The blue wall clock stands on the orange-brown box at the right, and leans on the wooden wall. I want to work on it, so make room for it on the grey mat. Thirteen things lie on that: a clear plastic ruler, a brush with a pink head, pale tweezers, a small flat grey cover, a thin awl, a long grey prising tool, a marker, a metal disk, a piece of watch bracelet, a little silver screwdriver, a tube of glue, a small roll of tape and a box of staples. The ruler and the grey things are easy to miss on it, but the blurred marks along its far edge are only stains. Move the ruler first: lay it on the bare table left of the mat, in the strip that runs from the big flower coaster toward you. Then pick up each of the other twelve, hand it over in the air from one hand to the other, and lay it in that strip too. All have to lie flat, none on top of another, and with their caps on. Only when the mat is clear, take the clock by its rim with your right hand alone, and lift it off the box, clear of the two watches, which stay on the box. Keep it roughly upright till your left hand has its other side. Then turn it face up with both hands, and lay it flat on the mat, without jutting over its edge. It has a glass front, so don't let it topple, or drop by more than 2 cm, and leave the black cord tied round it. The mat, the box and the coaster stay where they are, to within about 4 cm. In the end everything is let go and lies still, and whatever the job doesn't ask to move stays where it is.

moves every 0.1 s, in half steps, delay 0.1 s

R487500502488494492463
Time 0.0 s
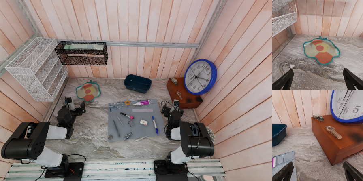C551 R574687366525522594597501474092 L402684368492521597599496509091

R474502503477486485463
R448498508459472470480
R425500514445462459500
R409516512431450451500
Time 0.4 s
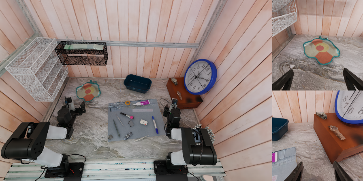C551 R569683368520530593598488483055 L402684368492521597599496509091

R408540501418446445500
R413558490412440444500
R414558482412436444500
R415562478414432444500
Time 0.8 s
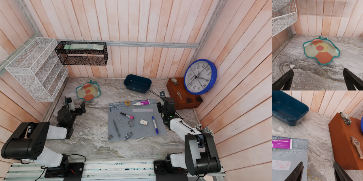C551 R553683373505560580589462524055 L402684368492521597599496509091

R414564473415428447500
R416564472417422449500
R419558471420420454500
R424560468422418459500
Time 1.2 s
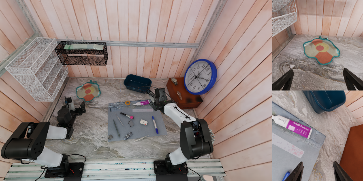C551 R541689375498582557567459562055 L402684368492521597599496509091

R427562463424416462500
R442570456423414465500
R453574453421412469500
R475566449428420475500
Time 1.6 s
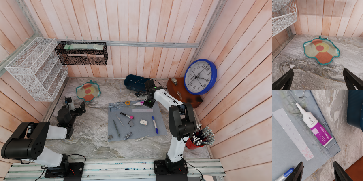C551 R529699377498597522524479595055 L402684368492521597599496509091

R488552447435428481500
R497530445453450489500
R499512452468468495500
R500504456478482498500
